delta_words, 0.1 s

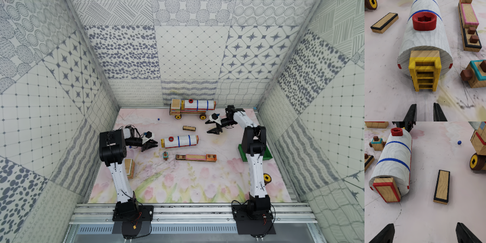R 180 814 607, -90 43 -3, -5 -5 100, 69. L -174 861 501, 90 42 12, 13 1 -99, 19. Camera 894, 0 78 63, 100 0 0

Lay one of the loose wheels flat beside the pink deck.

R right 23 up 5 away 11 tipnear 6 cw 9 tipright 3 open 1 L right 1 down 4 near 1 tipnear 1 close 1
